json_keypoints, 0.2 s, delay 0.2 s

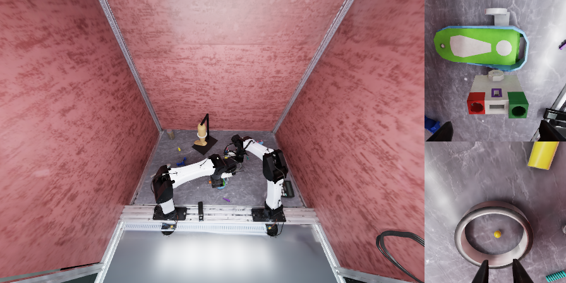R 356 -149 60, 1 0 -100, 96 -27 1, 23. L 175 30 148, 17 4 -98, -97 -20 -17, 81. Camera -130 52 873, 64 0 -77, 1 -100 1
{"right": {"points": [354.4, -149.2, 180.2, 335.1, -142.9, 60.1, 376.1, -154.4, 60.4]}, "left": {"points": [155.0, 24.2, 266.5, 126.6, 19.6, 139.5, 224.1, 39.4, 157.2]}}

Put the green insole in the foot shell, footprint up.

{"right": {"points": [354.3, -146.5, 174.8, 334.2, -141.4, 54.8, 374.1, -152.2, 54.8]}, "left": {"points": [156.1, 22.6, 264.0, 126.4, 18.3, 137.2, 225.0, 37.7, 154.4]}}
